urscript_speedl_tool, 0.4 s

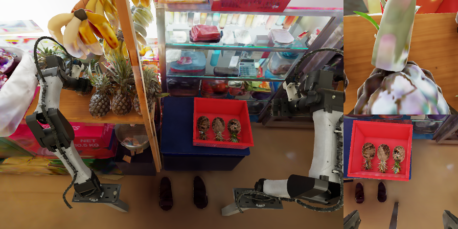R 440 616 424, 1 87 49, 100 -1 0, 93. L -454 724 648, 15 82 55, 98 -5 -19, 76. Camera 1555, 0 84 55, 100 0 0

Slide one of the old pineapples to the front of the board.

speedl(in_tool([0.000, 0.000, 0.000, 0.00, 0.00, 0.00]), a=5) # right
rq_move(0) # right
speedl(in_tool([-0.116, 0.014, -0.090, -0.03, 0.00, 0.06]), a=5) # left
rq_move(156) # left
